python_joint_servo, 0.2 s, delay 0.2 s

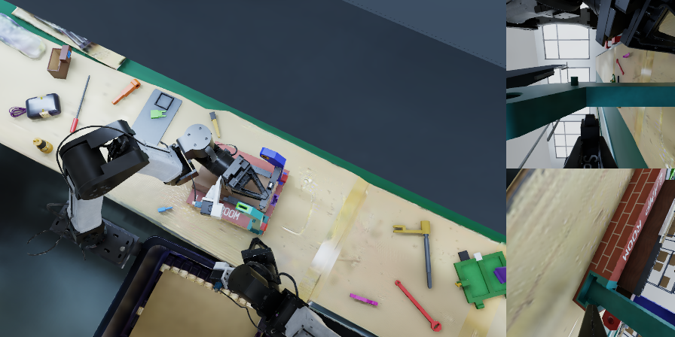R joints 80 106 49 9 32 -66, 160 15 40, 61 47 -63, 44 47 77, 0. L joints -32 114 41 75 69 88, 248 44 143, -19 -98 1, -1 0 -100, 16. Camera 64 -26 1053, 24 12 -96, 45 -89 0
right.servo_j([1.395, 1.847, 0.853, 0.153, 0.550, -1.156])
right.gripper.move(0.000)
left.servo_j([-0.561, 1.995, 0.711, 1.310, 1.202, 1.538])
left.gripper.move(0.016)

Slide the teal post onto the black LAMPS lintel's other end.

right.servo_j([1.382, 1.856, 0.871, 0.184, 0.550, -1.163])
left.servo_j([-0.561, 1.995, 0.712, 1.309, 1.202, 1.538])
left.gripper.move(0.000)
